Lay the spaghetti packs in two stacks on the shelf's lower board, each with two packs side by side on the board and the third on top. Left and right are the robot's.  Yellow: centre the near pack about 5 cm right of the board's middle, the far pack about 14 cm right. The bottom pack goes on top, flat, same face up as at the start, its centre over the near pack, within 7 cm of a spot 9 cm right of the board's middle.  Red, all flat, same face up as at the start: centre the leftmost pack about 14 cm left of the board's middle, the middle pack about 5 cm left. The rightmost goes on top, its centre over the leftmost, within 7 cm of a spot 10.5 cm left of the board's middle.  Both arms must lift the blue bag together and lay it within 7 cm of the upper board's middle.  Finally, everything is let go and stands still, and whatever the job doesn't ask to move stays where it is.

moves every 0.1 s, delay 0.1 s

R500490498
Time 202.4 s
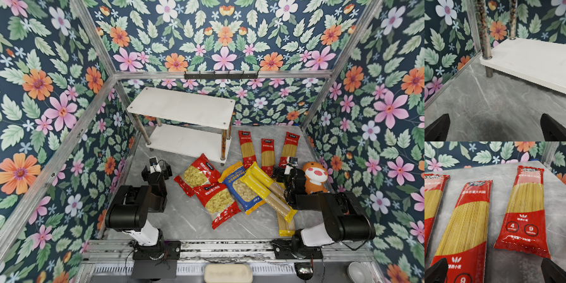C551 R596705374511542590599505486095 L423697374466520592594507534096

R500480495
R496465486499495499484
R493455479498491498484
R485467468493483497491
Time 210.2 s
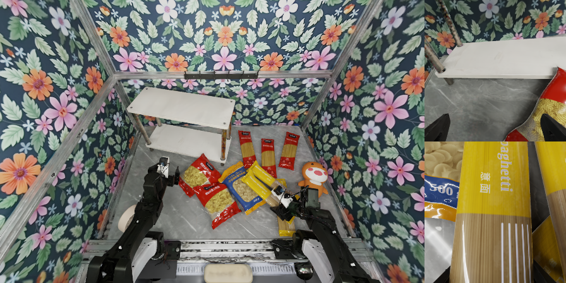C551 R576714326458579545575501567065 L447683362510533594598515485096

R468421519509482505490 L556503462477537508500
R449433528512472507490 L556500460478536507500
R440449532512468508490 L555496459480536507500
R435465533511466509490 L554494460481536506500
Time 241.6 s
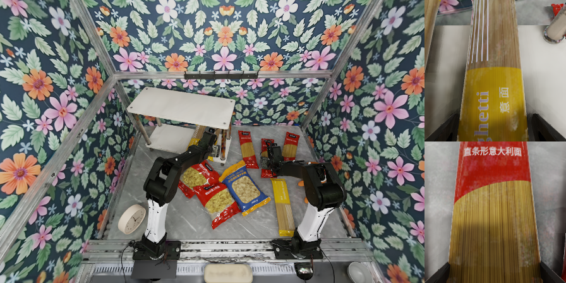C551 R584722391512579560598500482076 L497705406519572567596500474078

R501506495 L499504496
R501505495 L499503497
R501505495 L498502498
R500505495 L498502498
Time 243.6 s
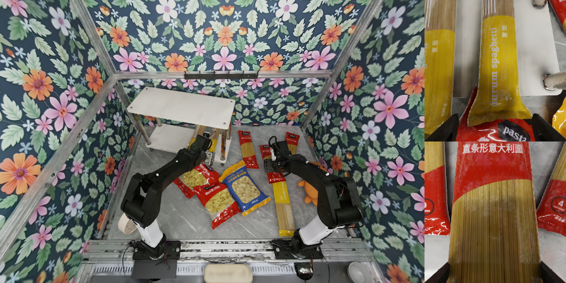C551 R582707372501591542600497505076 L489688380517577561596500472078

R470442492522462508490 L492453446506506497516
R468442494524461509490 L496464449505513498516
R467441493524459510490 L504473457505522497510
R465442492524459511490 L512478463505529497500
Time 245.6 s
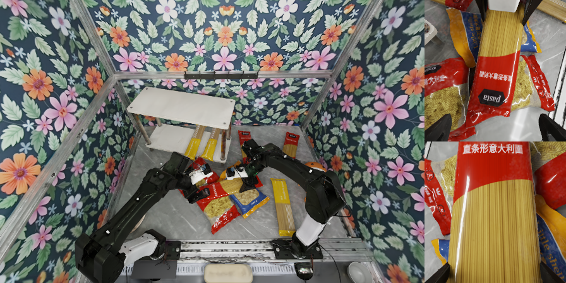C551 R527696343453587481476508597076 L489678331559578519538494408092

R466456500503491519490 L509478507508503494500
R472457500503494518490 L508481507507502495500
R475457500504496519490 L505489505505501497500
R474457501504497519490 L502497503
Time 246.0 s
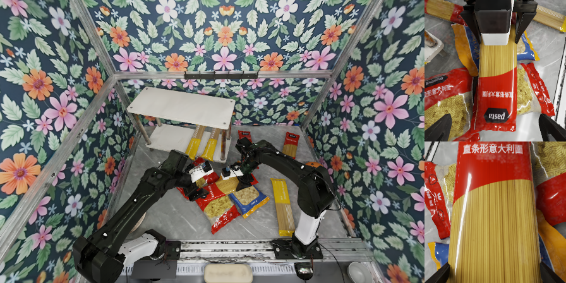C551 R523695343455586477468509594076 L491672333564573523536498407092

R474457502504498519490
R474457502504498519490
R475460501504498518490 L500502499
R480466498502498516490 L500503499
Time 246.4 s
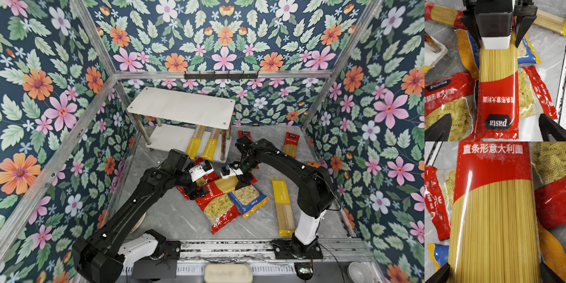C551 R521692344452585478467506594076 L491671334565573524536499407092

R486473496501499513490 L499503499
R490479496500500510490 L499503500
R493487498499500507490 L499503500
R495494499499500504490 L499503500
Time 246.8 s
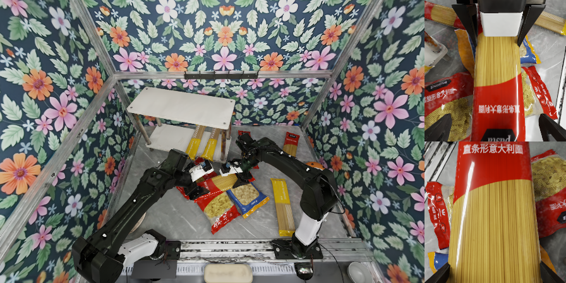C551 R518685343444580479466501594076 L491671334565572524536499407092

R497499500 L499503500
R499501501 L499503500
R500502501 L499503500
R500502501 L499502500
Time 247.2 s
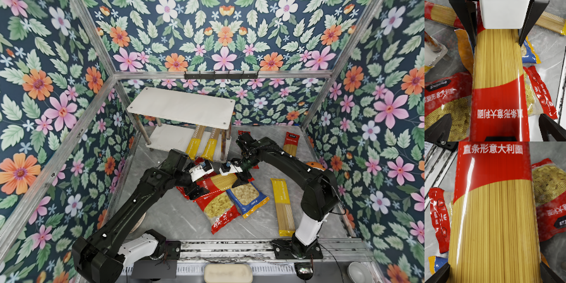C551 R517684343442579478465500594076 L491671334564573524536499407092

R500502501
R500502501
R500502501
R500502501 L504507501
R500502501 L509512502
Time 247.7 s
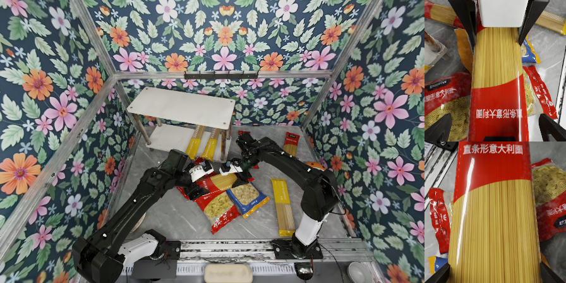C551 R517684343442579478466500594076 L491672334564573524536499407092

R500502501 L513521503500498501500
R500502500 L516525505
R500503500 L514529508501496500500
R501503500 L512528510502496499500
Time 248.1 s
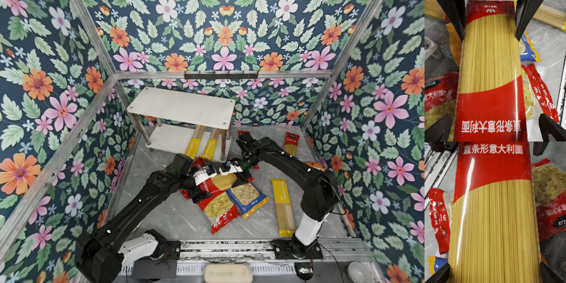C551 R517684343442579479466500594076 L495679332564574522535498406092

R500503500 L508524509502497499500
R500503500 L506520508503498499500
R500503500 L505508508503498499500
R501503500 L504500507503499499500
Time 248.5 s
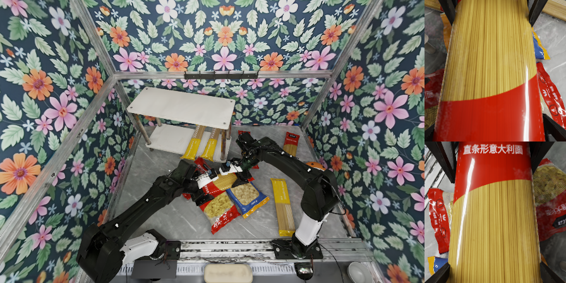C551 R517684343442579479466500594076 L496688333563574523537497407092

R501503499 L504492506503499499460
R501502499 L504489505502499499460
R500502501 L504490503501500499460
R500502501 L504490503501500499460
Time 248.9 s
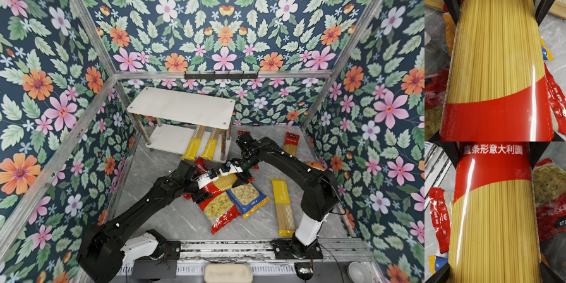C551 R517684343442579478465500594076 L496688334562574524538498408073

R500502501 L504490503501500499460
R500502501 L504490503501500499460
R500502501 L504490504
R500502501 L504490504
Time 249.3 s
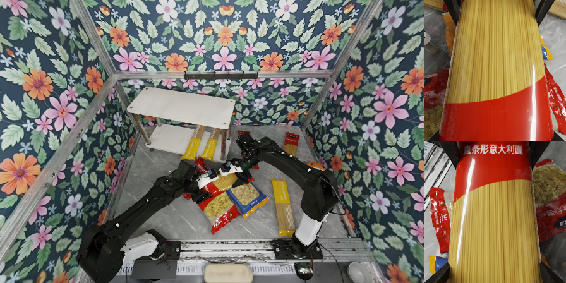C551 R517684343442578478465500594076 L496688334562574524538498408073

R500502501 L505491504
R501503501 L505492504502500498490
R501503501 L505493504502500497490
R500503501 L505493503502500497490
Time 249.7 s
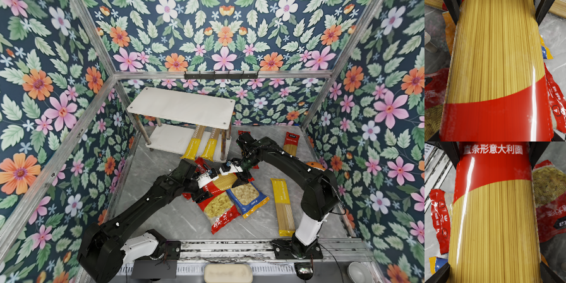C551 R517684343441578478465501594076 L496688334561575524538498407073

R500503501 L504493503502500497490
R501503501500500499519 L504493503502499497490
R501503501500500499519 L504493503502500497490
R501503501500500499517 L504493503502500497490
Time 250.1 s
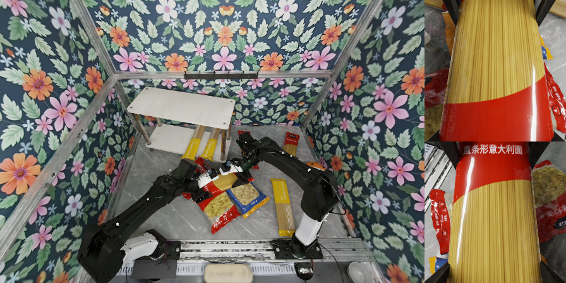C551 R516683343440577478466500594085 L496688334561576523539497408073

R505505498499500496500 L503492504504501497490
R506506497499499496500 L503491504505502497490
R506506497499499496500 L503491504505502497490
R510496498499499496500 L503491504505502497490
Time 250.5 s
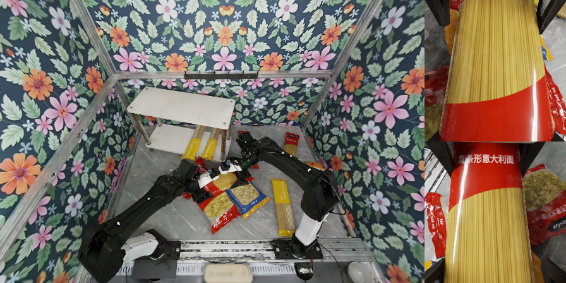C551 R515683344439577479466499594094 L496688334561576523540496408073

R513486500499499496500 L503492503504502498490
R521473502500504496500 L502493502503501498490
R529466502499508496500 L502494501502501498490
R538480494497517494500 L491495501502497498490
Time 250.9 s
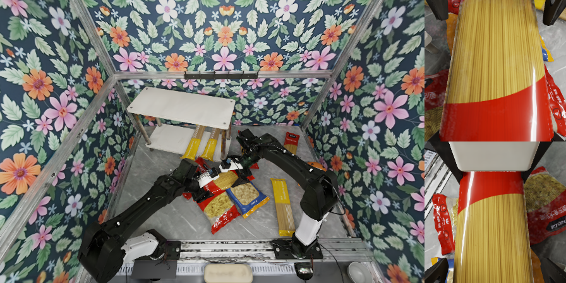C551 R517677344440577479467501594094 L497687335562574525539498408073

R542489487497525493500 L480497501501494499490
R542499479497530492500 L461500502500488499490
R542508481496534491500 L445507504498482501490
R541517486494537490500 L433511513497476501490
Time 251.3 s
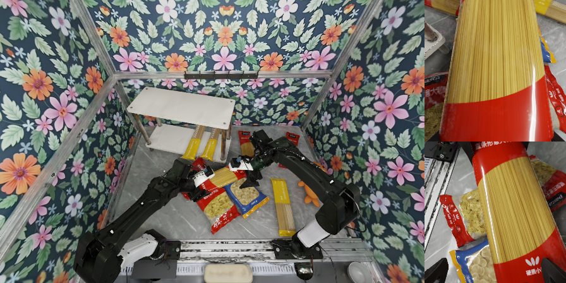C551 R527674339439578489486503599094 L490684336562572532545501411073

R541520492494539490500 L431512519496474501490
R539515495497539491500 L435519528493474501490
R538510496499538492500 L441525533490475501490
R538510495500538492500 L449526541490476499490
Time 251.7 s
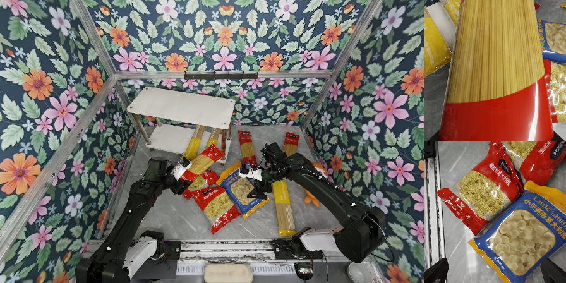C551 R540680331446584503525513596094 L464683348546570554574503432073

R539512495499539492500 L453520551493476499490
R540513495499539492500 L454509561498475499490
R541513495499540492500 L453502569501473499490
R541514495499540492500 L458504575502474500490
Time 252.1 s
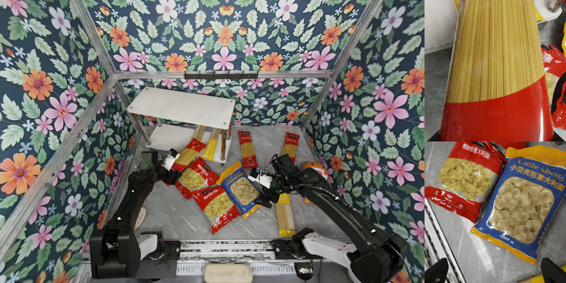C551 R550684327454588515552513584094 L452689361536574556585498448073

R542514493499540492500 L463510577501475500490
R543515491498539491500 L477518577500480501490
R544515489497539491500 L488522576500483501490
R545516488497539491500 L496521567500488501490
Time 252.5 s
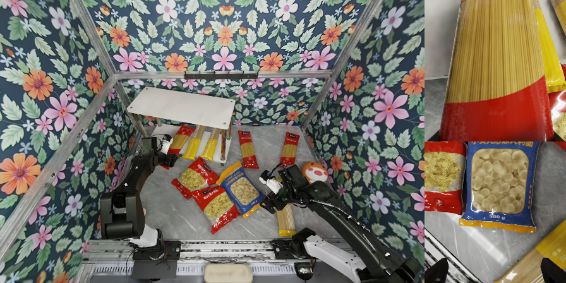C551 R560688323467591526579512560094 L443692385525574563594498466073

R545517487497540491500 L504519559501491501490
R545517486497540490500 L505513542501494501490
R546516486497540490500 L502510531501494502490
R545520487497538490500 L498507518501494502490
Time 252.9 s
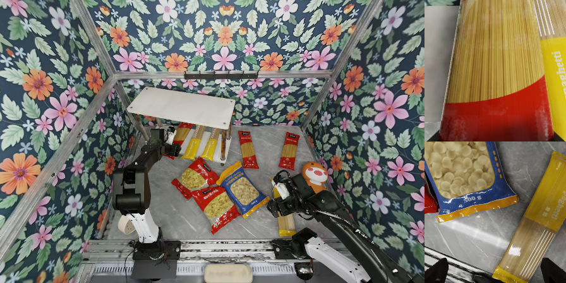C551 R573693317485594529597508524094 L446698403523574564595497470073

R544524486498536490500 L495506511500494502490
R535535490499529491500 L494506506500495502490
R528542495501522493500 L494506505500495502490
R519537501502514494500 L494506505499495503490
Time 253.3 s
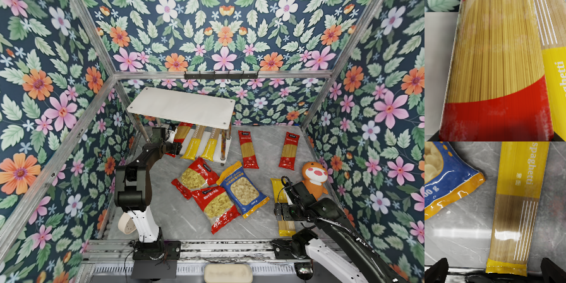C551 R582703310499597525600502497094 L446697405522573565596497471073

R512526508506509496500 L494506505499495503490
R507510513508505497500 L495506504499496502490
R506503513508504498500 L497504502500497501490
R506500512507504497500 L499502501
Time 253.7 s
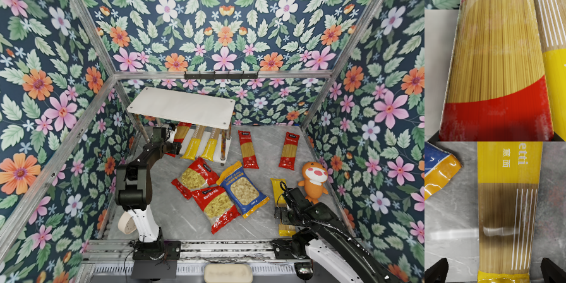C551 R583710310501597524600501492094 L445699406519574565596498474073

R507500510506503497500
R507500508505503497500
R508501507505503496500
R506501506504502497500 L500502498
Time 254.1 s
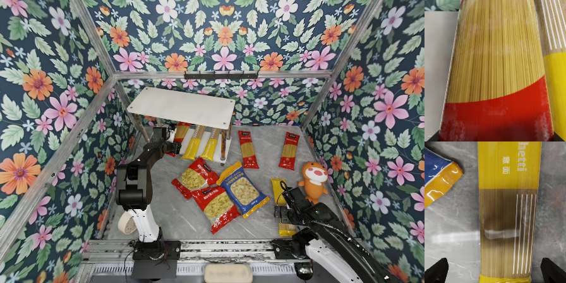C551 R584710311501596527600501491094 L444699406518573566597499475073

R505500504503501498500 L500502498
R503499503 L500502498
L500502498
L500502498
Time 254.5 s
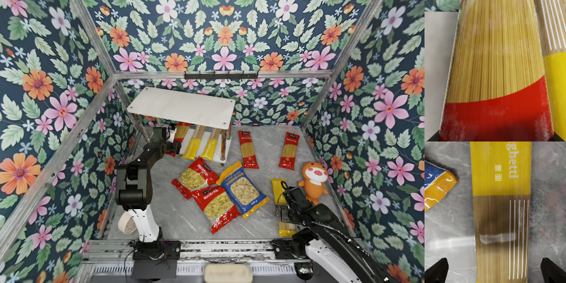C551 R585710312504595530599500488094 L445698406518573566597499475073

L500502498
L500502498
R503506500 L501507501
R506512500500499500500 L502512504
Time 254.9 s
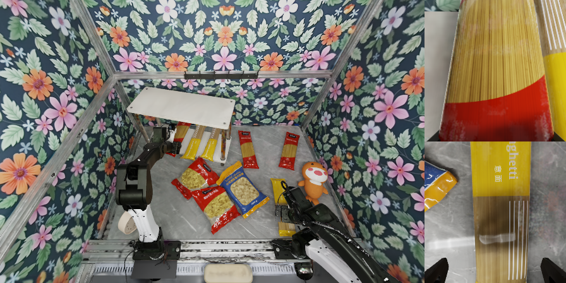C551 R586710313504595530599499489094 L445699406518573566597499475073

R507519500 L503517508
R504522501500496501500 L504522511
R499522502500496502500 L504521511
R495520503501496503500 L504516511
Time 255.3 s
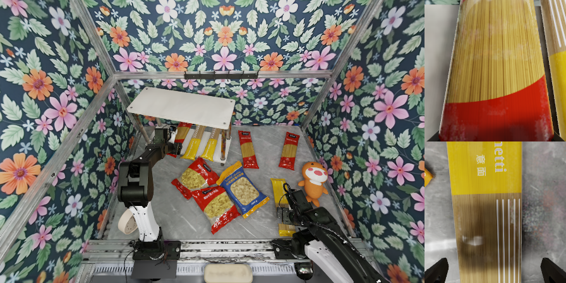C551 R589716312507596528599497487094 L445704408518574565597499475073

R493515505502496503500 L503506509
R493512505502497503500 L501506506
R494510504501498503500 L501506503
R494510503501499503500 L501506502
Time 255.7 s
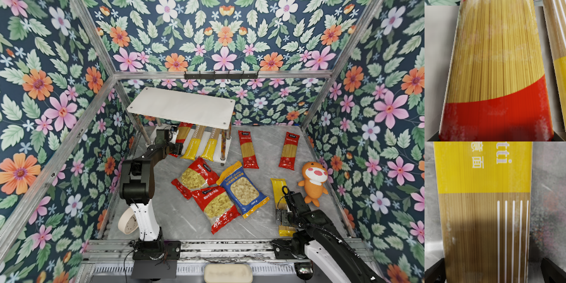C551 R589722312506595529599497489094 L446705410518572567597499474073

R495507502500499503500 L500506501
R496506498 L500506501
R497505495497499502460 L501506500497500500516
R497504494496499501460 L500506499497500500516
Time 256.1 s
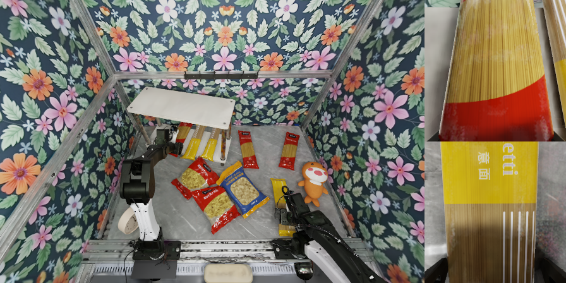C551 R588722314504594533599499490085 L446705411518572567597500474073

R498504494496499501460 L500506497497500500515
R499504494496499501460 L499511492495500501500
R499504494496500501460 L498519486492499501500
R498504493496499501460 L498520485491499501500
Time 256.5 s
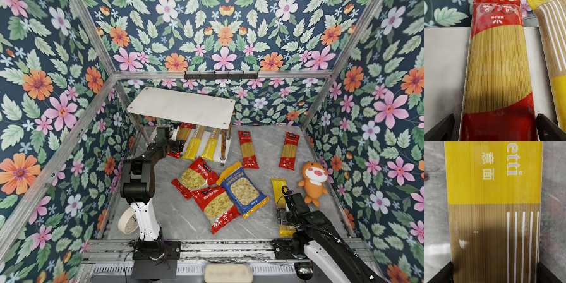C551 R588722314504594533600499490072 L446701415519568571597501474087

R498504493496499500490 L498520485491499501500
R499504494496499500490 L498519487492499501500
R499504494496500500490 L498515490494500501500
R499504494496500501490 L499509494496500500500
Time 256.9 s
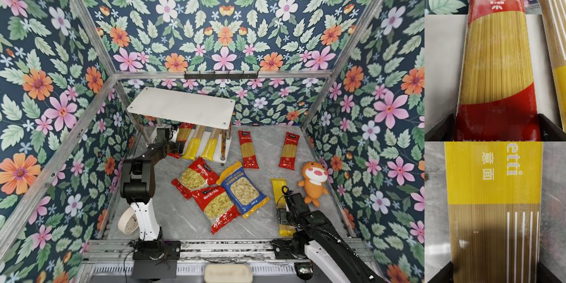C551 R588722314504594533600499490072 L446705411518572567597500474087

R499504493496500501490 L499505498
R499504493496500501490 L499504498
R499504493496500501490 L499504498
R499504493496500500490 L499504498
R499503493497500500490 L500504498
R500503493497500500490 L500504498
R500504493496500501490 L500504498
R500504493496500501490 L500504498
R499504493497500500490 L501504498
R499503493497499500490 L501504498
R500504493497500500490 L501504498
R500503494497500500490 L501504498
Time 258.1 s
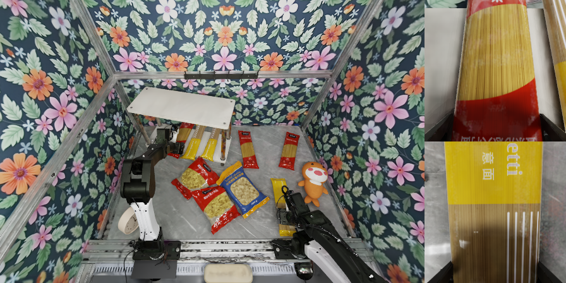C551 R588722315504594533599499490072 L446705411518572567597500474087

R500504493497500500490 L501503498
R500503494497500500490 L500503498
R500493494497500500490 L499494496
R500482494497500500490 L499484493
R500461495 L497473484
R500442498 L496463477
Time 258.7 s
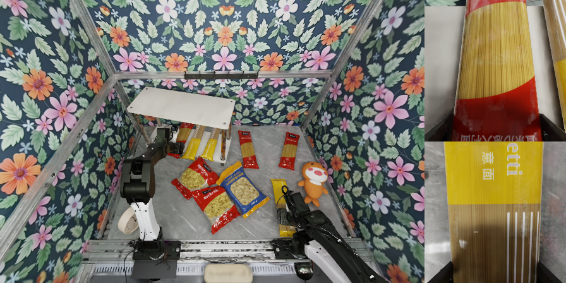C551 R588721313504595530600499490072 L446705411518574565597499474087

R495425505502496501490 L492453462
R491415509503493501490 L487443455505500500500
R480432517505483501490 L485429452509500500500
R470450525508474502490 L485420454512501500500
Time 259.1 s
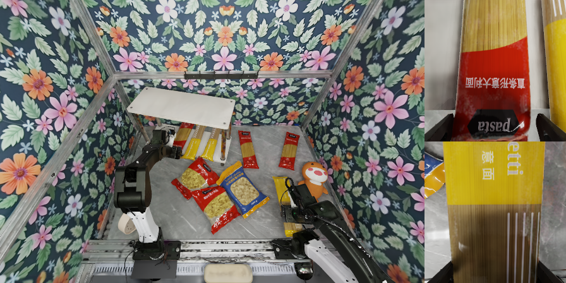C551 R586702311503598521600498496073 L443699394518580558597496476087

R463461531510468503490 L485424451512502501500
R462467532511466503490 L485434445510503501500
R461468534512465504490 L504451441508511501507
R458469538513465506490 L521462441507518500507
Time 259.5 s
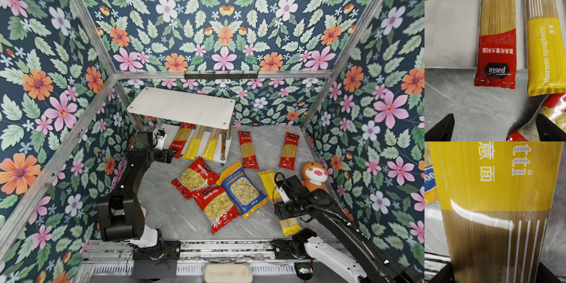C551 R576699313497599515596499529072 L437681377518577561597497476089

R453468543515464509490 L543472446507527500505
R448468547517463510490 L555476451508532500500
R445467548517462512490 L564478455509536500500
R443467547517462513490 L565479456509537499500
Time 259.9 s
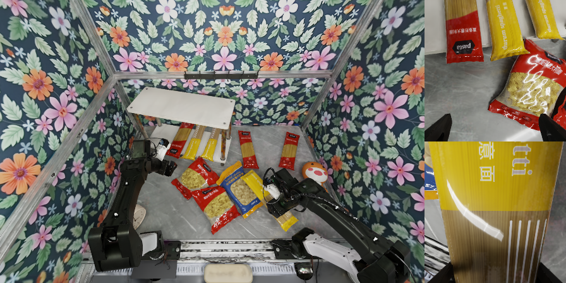C551 R567698319492599509580501560072 L451679359534578552587495451092

R443467546516462514490 L563478456510536498500
R442467545515461515490 L562479455510536498500
R441467543514461515490 L558480457510534497500
R441467541514461515490 L555480459510532497500
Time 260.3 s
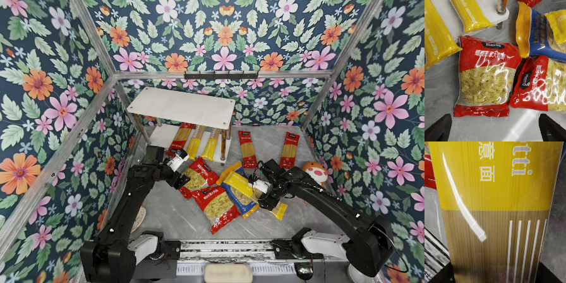C551 R557696325486599504559505581072 L468677346550578539567494426092

R440467539513460516490 L546481466509527496500
R441467536512460516490 L540482472509523496500
R441467534510460516490 L529482482509516495500
R443468530509460516490 L523481488510512495500
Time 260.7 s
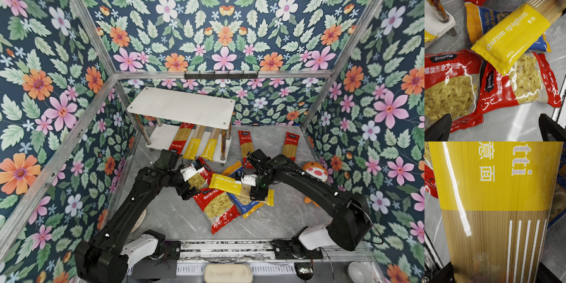C551 R544694334481598499526506596072 L482677334559578523544493411092

R445469526507461515490 L515480496510508495500
R448469523506462515490 L510480500510505495500
R454470518505466514490 L506480503510503494500
R459471513504471514490 L506480504510503494500
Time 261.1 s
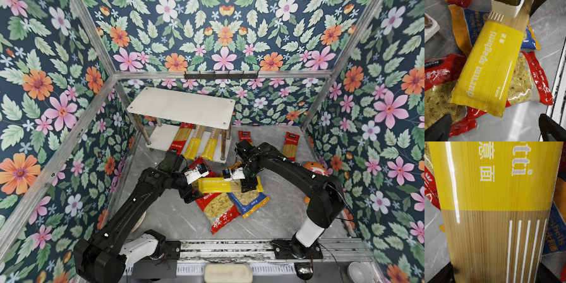C551 R530692343479597491487506599072 L485677331560578518539492408092

R468472507504477513490 L506480504510503494500
R473473504503482513490 L506480504510503494500
R479474501502488512490 L506481505510502495500
R481474501502492512490 L505485505508501496500
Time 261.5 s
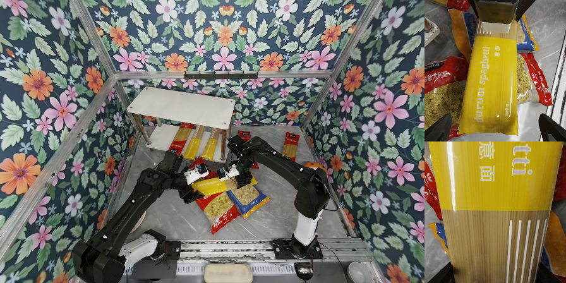C551 R525691345479597488470505595072 L486674331562576520537495407092

R482475501502495512490 L504490505506501497500
R482475501502497512490 L503494504503501498500
R482475501502497512490 L502496503
R481476501502498512490 L501498502
